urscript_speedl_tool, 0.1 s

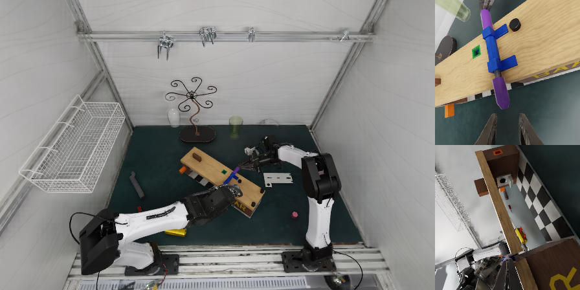R 120 768 518, -95 26 -16, 29 94 -20, 0. L 9 751 359, 22 70 68, 54 49 -68, 24. Camera 887, 1 76 65, 100 -1 0

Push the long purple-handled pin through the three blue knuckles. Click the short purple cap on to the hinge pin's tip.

speedl(in_tool([0.000, 0.000, 0.000, 0.00, 0.00, 0.00]), a=5) # right
rq_move(255) # right
speedl(in_tool([-0.151, 0.083, 0.027, 0.52, 0.45, 0.02]), a=5) # left
rq_move(206) # left
